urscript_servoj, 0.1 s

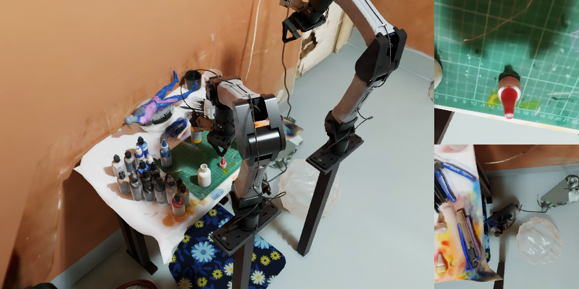R joints -13 77 97 -85 -6 -11, 269 -255 302, 44 0 -90, 0 -100 0, 92. L joints -25 79 54 -65 0 -44, 198 115 89, 0 -1 -100, 32 -95 1, 39. Camera -404 688 1018, 50 -45 -74, -67 -74 0
servoj([-0.2227, 1.3402, 1.6995, -1.4839, -0.0978, -0.2001]) # right
rq_move(0) # right
servoj([-0.4378, 1.3858, 0.9505, -1.1337, 0.0070, -0.7624]) # left
rq_move(147) # left

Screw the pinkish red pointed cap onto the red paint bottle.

servoj([-0.4303, 1.4314, 0.8673, -1.0199, 0.0091, -0.7798]) # left
rq_move(145) # left
